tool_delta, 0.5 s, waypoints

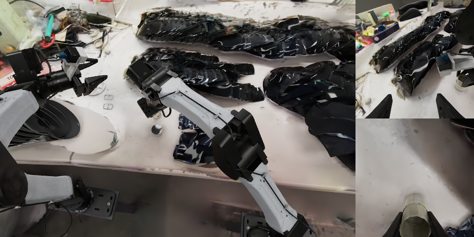R -98 689 362, -17 96 24, 82 0 58, 34. L -256 544 420, 76 31 57, 53 21 -82, 61. Camera 750, -2 91 42, 100 2 0

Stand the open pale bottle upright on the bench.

R499500500500499501526 L500501500499500500501
